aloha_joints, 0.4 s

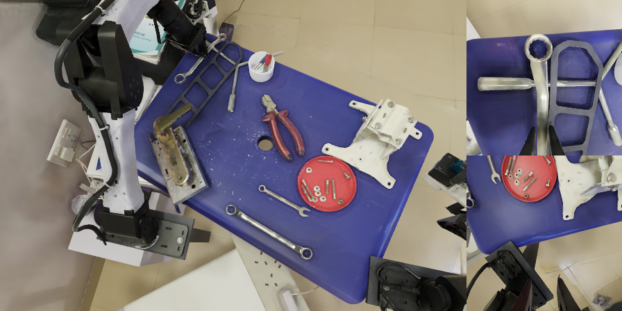R joints 15 53 60 -86 -10 -40, 131 -246 184, 15 22 -96, 83 -55 1, 23. L joints 4 140 122 -71 21 27, 483 282 39, 5 -34 -94, -40 -87 29, 11. Camera 33 35 664, 27 16 -95, 20 -97 -10
[0.063, 2.439, 2.133, -1.239, 0.360, 0.465, 0.12, 0.256, 0.924, 1.053, -1.499, -0.171, -0.705, 0.25]

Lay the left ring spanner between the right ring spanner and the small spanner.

[0.068, 2.416, 2.202, -1.268, 0.380, 0.469, 0.00, 0.256, 0.924, 1.053, -1.499, -0.171, -0.705, 0.26]
